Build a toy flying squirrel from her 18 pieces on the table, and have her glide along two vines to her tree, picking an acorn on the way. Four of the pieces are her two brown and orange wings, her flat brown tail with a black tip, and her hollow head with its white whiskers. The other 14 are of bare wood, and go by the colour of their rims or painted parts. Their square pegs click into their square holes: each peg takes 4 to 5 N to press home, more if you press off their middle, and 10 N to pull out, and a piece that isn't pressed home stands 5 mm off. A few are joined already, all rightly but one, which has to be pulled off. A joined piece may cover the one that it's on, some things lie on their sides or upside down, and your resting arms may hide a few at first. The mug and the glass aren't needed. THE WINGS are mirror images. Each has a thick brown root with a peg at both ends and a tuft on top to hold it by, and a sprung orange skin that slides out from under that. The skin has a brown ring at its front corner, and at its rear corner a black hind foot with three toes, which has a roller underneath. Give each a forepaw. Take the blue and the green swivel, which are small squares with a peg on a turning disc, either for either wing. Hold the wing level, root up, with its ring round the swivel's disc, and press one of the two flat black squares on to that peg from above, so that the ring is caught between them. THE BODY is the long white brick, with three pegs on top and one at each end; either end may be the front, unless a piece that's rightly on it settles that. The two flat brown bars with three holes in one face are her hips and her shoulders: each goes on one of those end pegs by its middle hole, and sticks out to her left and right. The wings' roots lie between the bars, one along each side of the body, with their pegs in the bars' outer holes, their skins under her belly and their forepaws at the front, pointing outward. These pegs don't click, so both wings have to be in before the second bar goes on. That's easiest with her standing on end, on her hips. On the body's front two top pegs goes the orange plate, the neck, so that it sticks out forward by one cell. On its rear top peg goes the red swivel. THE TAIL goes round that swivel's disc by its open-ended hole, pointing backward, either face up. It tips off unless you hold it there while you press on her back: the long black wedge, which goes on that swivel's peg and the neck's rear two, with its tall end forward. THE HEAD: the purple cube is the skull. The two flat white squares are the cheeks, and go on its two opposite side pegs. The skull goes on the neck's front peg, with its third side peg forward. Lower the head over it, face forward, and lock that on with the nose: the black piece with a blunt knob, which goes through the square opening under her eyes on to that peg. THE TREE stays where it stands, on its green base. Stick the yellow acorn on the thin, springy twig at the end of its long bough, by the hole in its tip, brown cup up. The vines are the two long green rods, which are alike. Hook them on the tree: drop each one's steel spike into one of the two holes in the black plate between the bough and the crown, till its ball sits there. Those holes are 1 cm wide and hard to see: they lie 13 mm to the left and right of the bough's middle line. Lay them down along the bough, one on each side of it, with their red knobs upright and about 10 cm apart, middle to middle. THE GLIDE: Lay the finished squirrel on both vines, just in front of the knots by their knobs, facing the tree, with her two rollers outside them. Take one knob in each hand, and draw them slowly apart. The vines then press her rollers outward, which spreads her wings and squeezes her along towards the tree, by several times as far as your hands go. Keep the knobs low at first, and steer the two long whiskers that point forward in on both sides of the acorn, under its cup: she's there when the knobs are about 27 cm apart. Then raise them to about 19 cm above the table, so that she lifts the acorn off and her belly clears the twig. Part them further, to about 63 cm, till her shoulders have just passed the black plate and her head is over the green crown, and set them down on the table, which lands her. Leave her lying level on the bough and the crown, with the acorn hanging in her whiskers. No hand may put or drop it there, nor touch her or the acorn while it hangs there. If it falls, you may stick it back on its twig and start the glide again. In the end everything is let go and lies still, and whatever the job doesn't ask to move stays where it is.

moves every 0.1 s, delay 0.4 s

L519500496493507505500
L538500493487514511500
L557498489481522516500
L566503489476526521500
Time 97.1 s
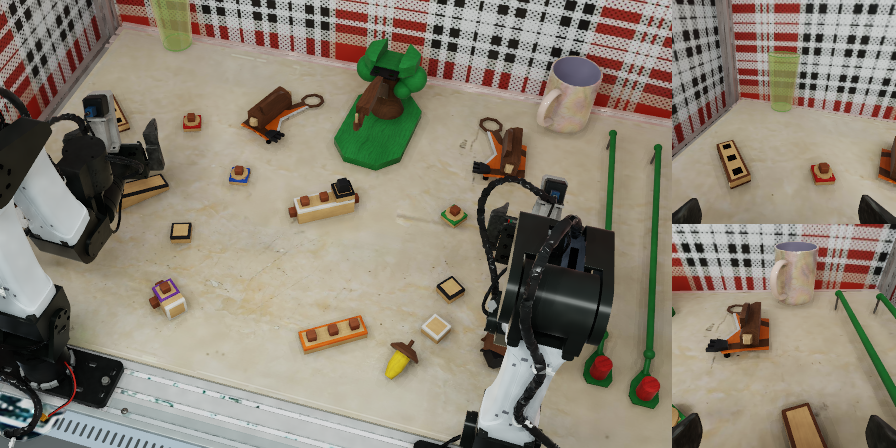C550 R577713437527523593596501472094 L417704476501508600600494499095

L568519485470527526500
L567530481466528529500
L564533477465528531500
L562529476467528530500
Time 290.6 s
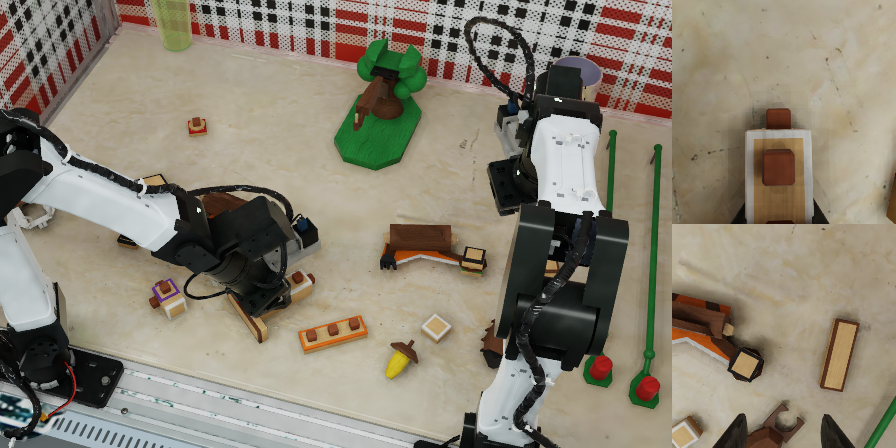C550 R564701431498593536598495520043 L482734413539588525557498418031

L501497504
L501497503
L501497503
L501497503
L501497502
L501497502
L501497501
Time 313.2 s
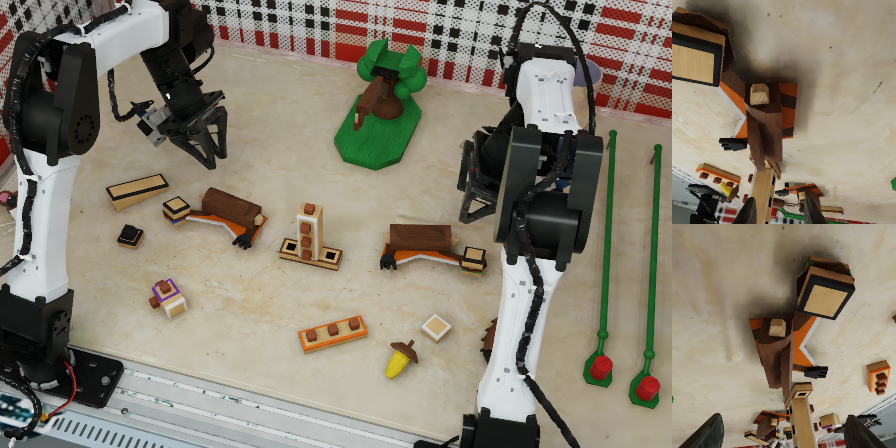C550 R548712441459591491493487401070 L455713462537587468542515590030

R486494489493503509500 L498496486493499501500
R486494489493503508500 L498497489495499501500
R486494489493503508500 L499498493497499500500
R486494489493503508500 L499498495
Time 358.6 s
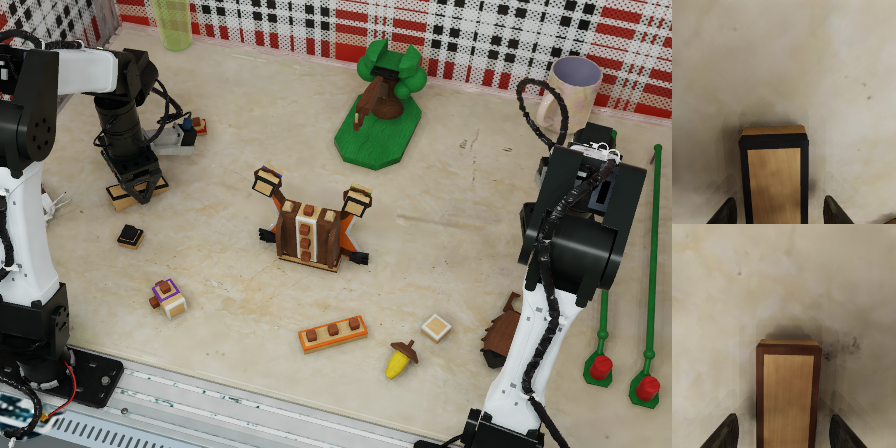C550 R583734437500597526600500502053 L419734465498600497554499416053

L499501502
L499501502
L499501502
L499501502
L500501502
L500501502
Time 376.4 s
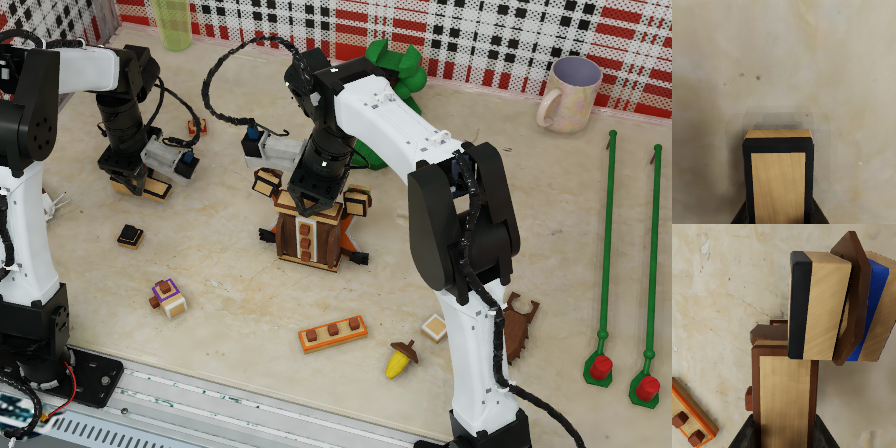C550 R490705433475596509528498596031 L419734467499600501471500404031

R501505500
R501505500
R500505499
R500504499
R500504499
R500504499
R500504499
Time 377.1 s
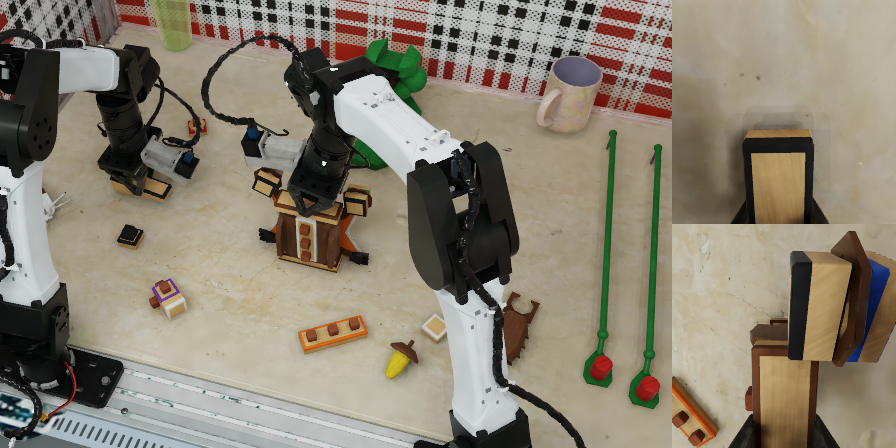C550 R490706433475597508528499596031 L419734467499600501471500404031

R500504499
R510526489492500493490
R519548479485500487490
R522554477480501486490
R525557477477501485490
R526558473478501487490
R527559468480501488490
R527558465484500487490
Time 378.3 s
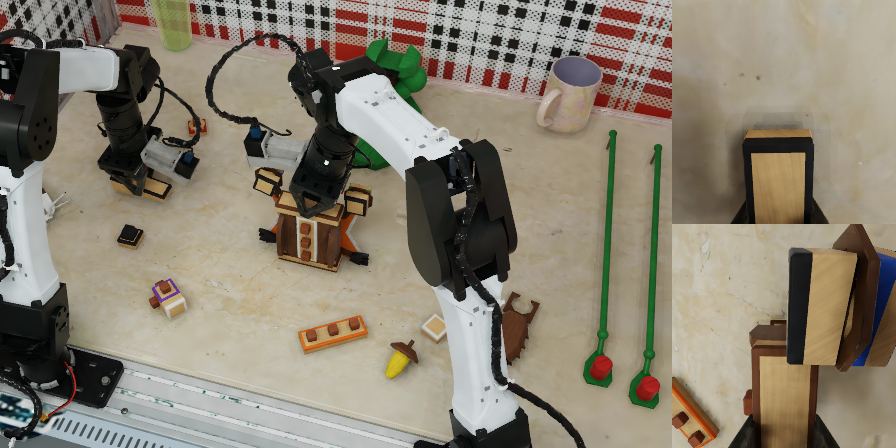C550 R491707433474596507528501596031 L419734467499600501471500404031

R521554476480500475490
R522553478478500478490
R523553480477500481490
R526555475480500484490
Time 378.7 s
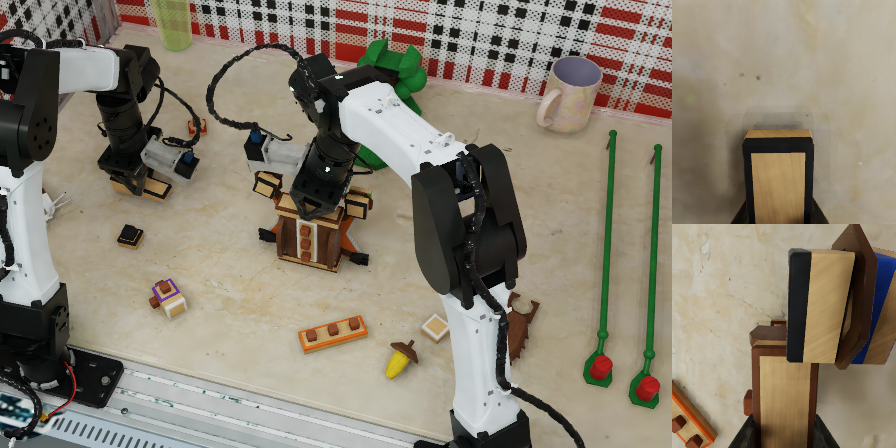C550 R490707433474596510528498596031 L419734467499600501471500404031

R527556470483500486490
R518538480491500492490
R508520490496500497490
R502508497498500499490
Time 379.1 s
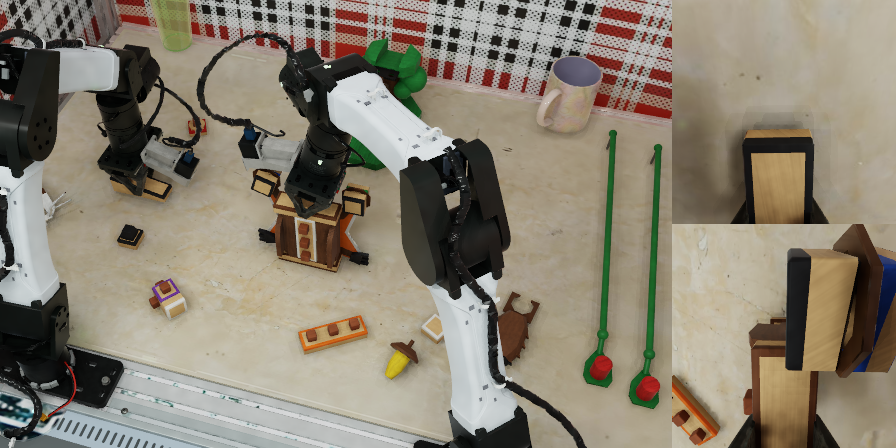C550 R490707434478597505528501596031 L419734467499600501471501404031

R498498501502500502490
hold
hold
hold
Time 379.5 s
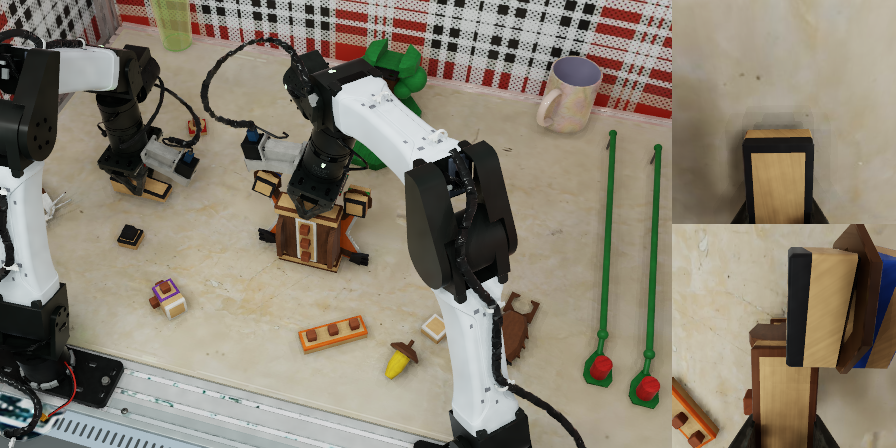C550 R490707433476597508528499596031 L419734467499600501471501404031

hold
R500500499501499501524 L500500500500500500514
R500499500501499501524 L500500500500500500514
R500499499501500501521 L500500500500500500513
R498496501
R498496501
R498496501
R500489501 L500495500
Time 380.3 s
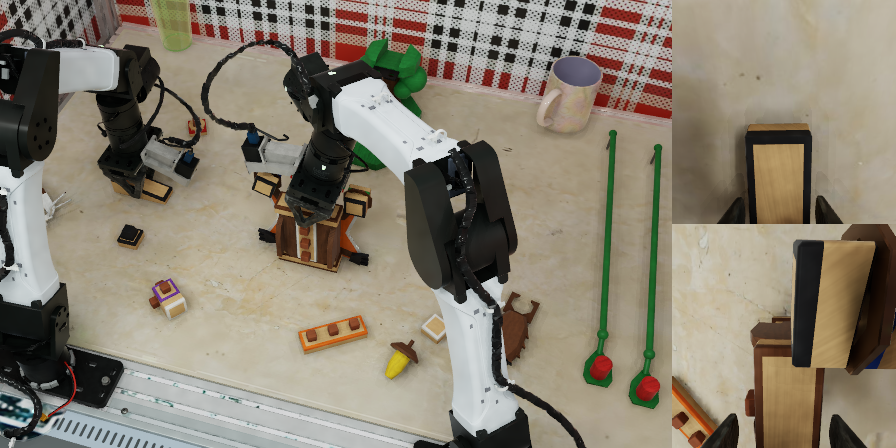C550 R491708433477597507528500596053 L419734467499600501471501404044

R502483500 L500490500
R505467495501497500500 L500479500
R507450490502495500500 L500469499
R510449473502487496500 L499471498
R515459454501479492500 L499477495
R520472435500471487500 L498490492496500501500
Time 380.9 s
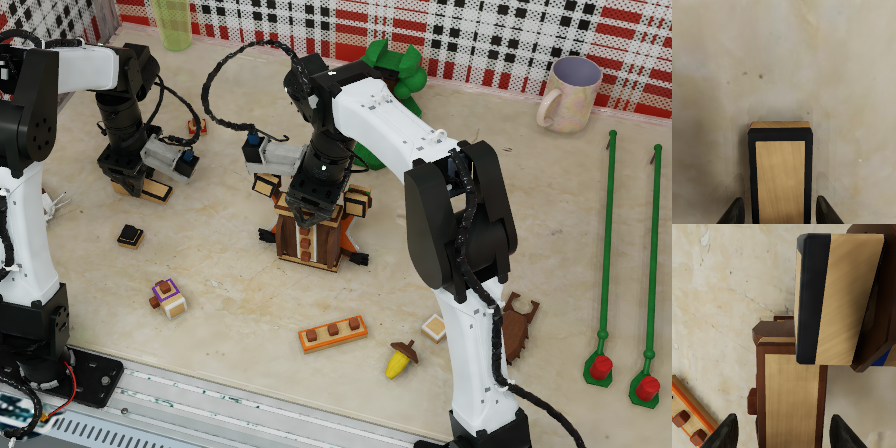C550 R491707432477597506528501596053 L420732467500600501471501404044

R520478425502465486500 L498498492496500501500
R519492429502466486500 L498500494497500500500
R519503438503468487500 L499501496
R516523457503475490500 L500500497
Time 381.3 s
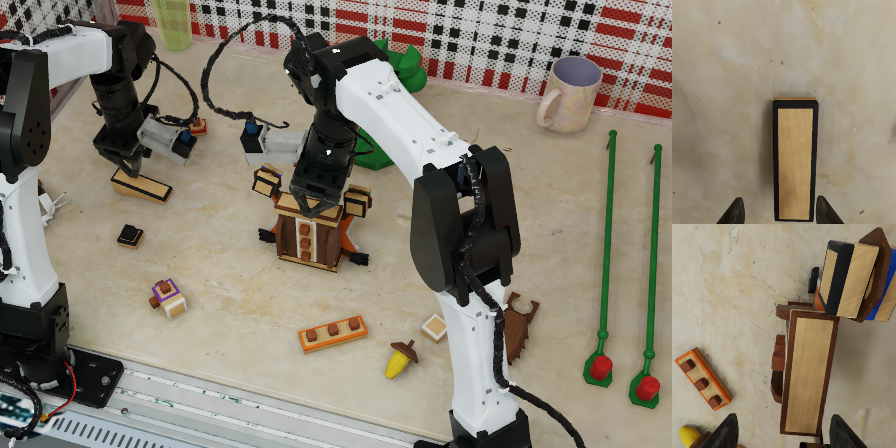C550 R493697426480598504518500598053 L420723469500600504471504404044

R513537470504480492500 L500501497
R508546485505486496500 L500500497
R502547495507489499500 L500500497
R497538503508493502500 L500500497
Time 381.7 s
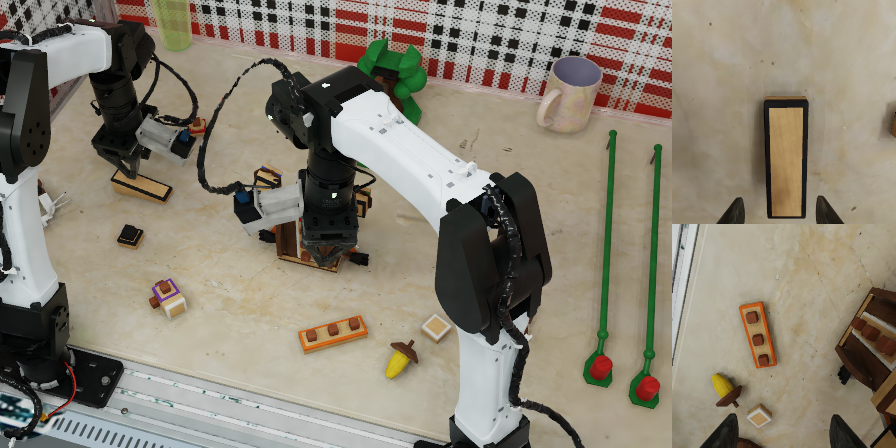C550 R497697404493600497485502599053 L420723468500600503471502404044

R493529507509495504500 L500501497
R492517510508496505500 L500501497
R493510509507497504500 L500500498
R495503507506497503500 L500500498
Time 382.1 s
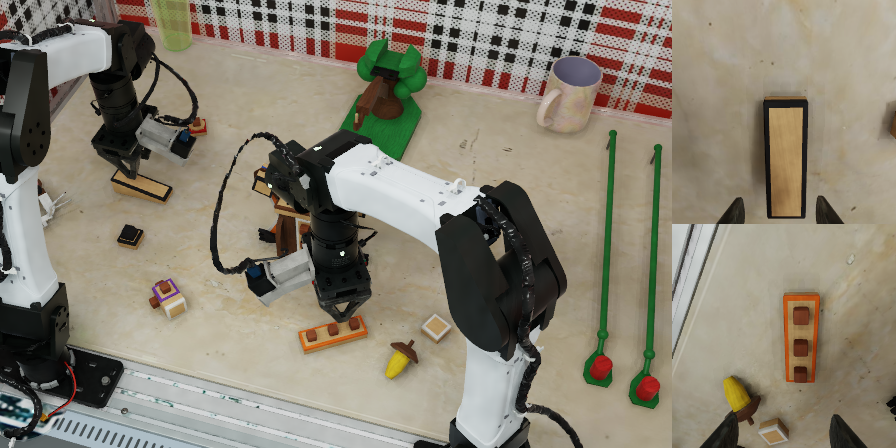C550 R501714395503600493472507596053 L420723468500600502471502404044

R497500504504498501500 L500500498
R499498502503498500500 L500500498
R500498500502498500500
R501497500
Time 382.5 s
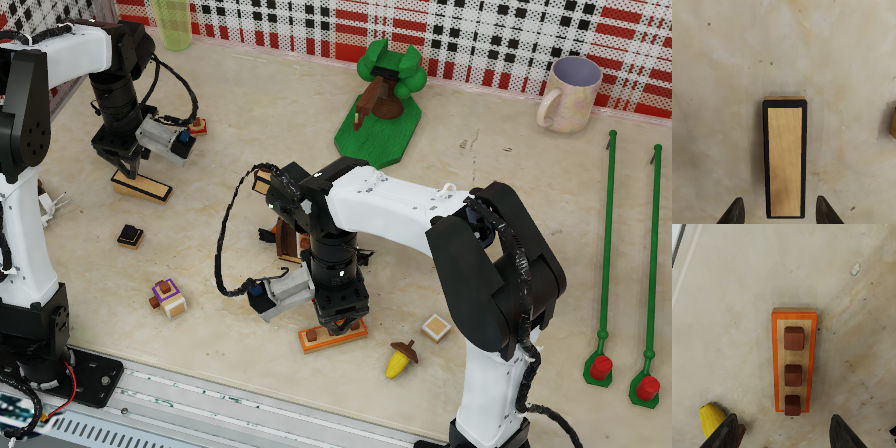C550 R500721396500600498470502595053 L420723467500600502471502404044

R501498499
R501497499
R501498499
R501498499
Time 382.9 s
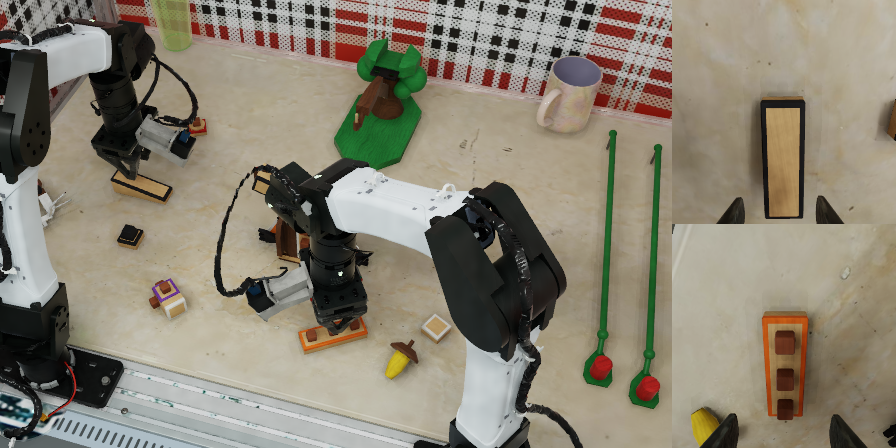C550 R499722397498600499470500595053 L420723467500600502471501404044

R501501499
R501505499
R502514499
R501520499
R501518500
R499516502502498500500
R498512503503498500500
R498512503503498500500
R499509502502498500500
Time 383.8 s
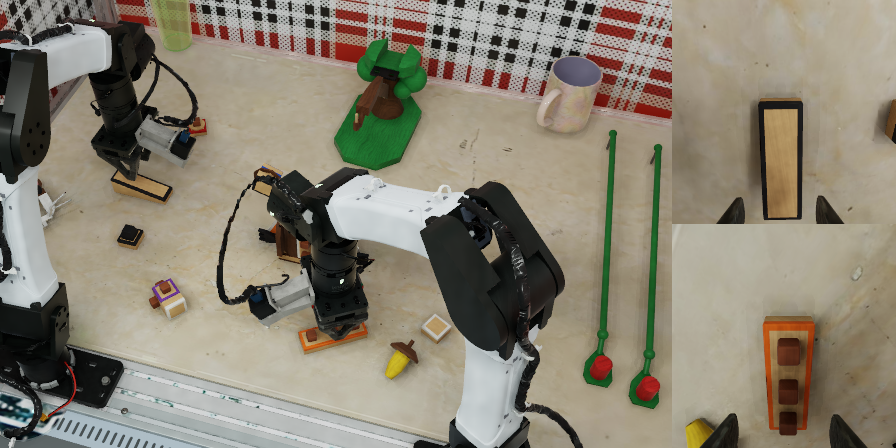C550 R500726396499600499470501595053 L420723467500600501471501404044

R500508501
R500507501
R501509500
R501508500
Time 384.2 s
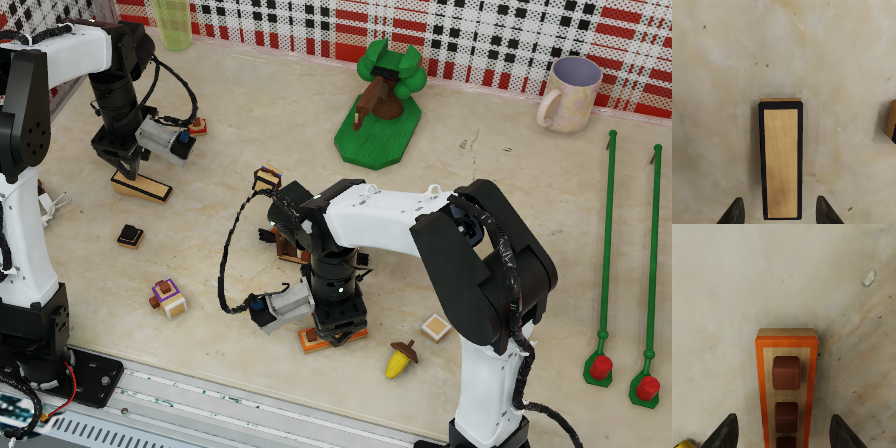C550 R500731397499600499470500595053 L420723467500600501471501404044

R501507500
R500505500
R501503500
R501502499
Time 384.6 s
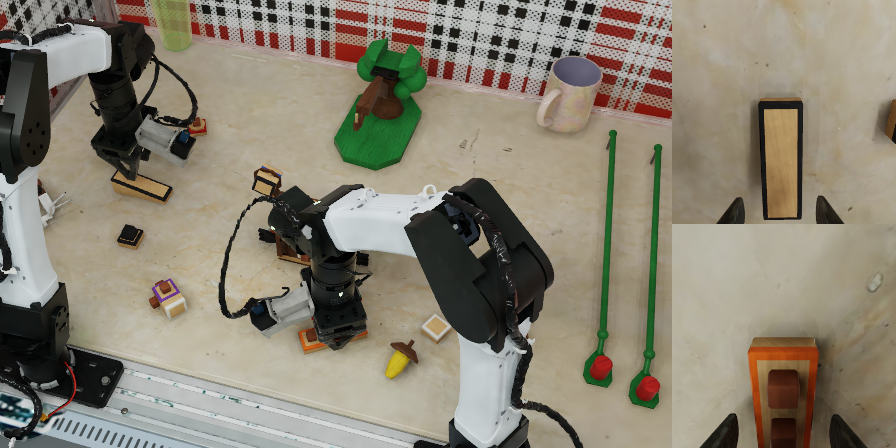C550 R500733397498600500470500595053 L420723467500600501471501404044

hold
R501500499
R502500498
R502500498
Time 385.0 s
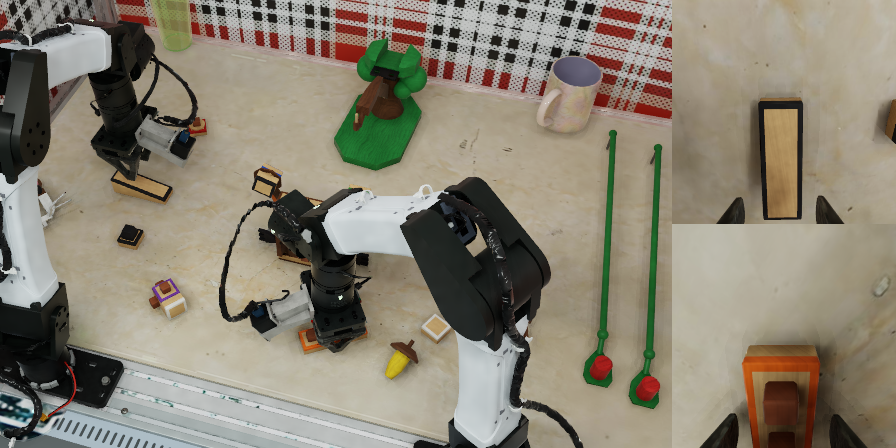C550 R499735397498600500470499595053 L420723467500600501471501404044

R502500498
R502500499
R502500499
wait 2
R501500499501498499460 L499491497500500500491
R501499499501498499460 L499481494500500500491
R500499500501499499465 L503464485501496499495
